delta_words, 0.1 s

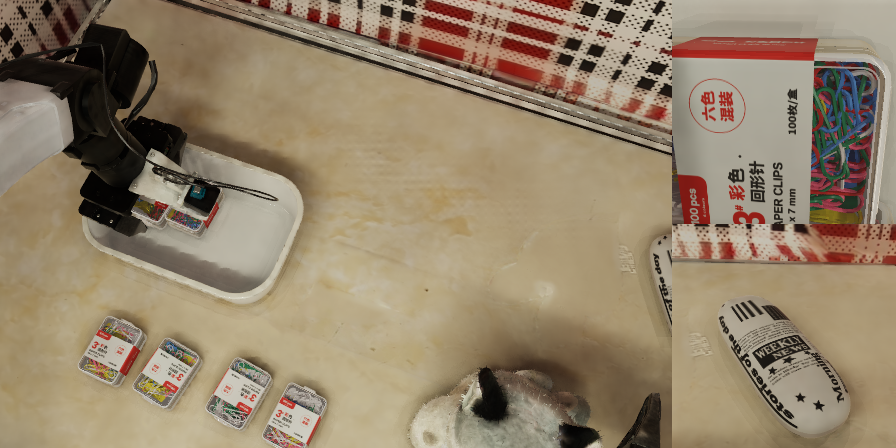R 346 677 91, 39 22 90, 92 -5 -39, 90. L -230 750 383, 14 99 8, -42 13 -90, 85. Camera 787, -1 91 41, 100 1 0

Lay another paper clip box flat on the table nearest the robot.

R right 0 L right 1 down 17 near 1 tipaway 1 ccw 1 tipright 1 open 1
